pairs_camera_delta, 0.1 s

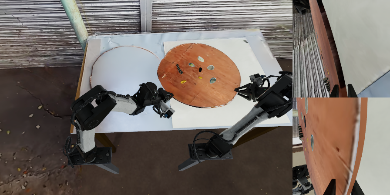R 498 -35 896, -70 -9 70, 55 56 62, 21. L 133 -8 884, 84 -14 53, -37 56 74, 13. Camera 860, 0 -48 -88

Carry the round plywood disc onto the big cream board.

R: position x=+30 y=+2 z=-28 rotation rx=+6.8 ry=+6.6 rz=+1.7 grip=-21 | L: position x=+44 y=-8 z=-8 rotation rx=+5.4 ry=+7.8 rz=+11.2 grip=-13
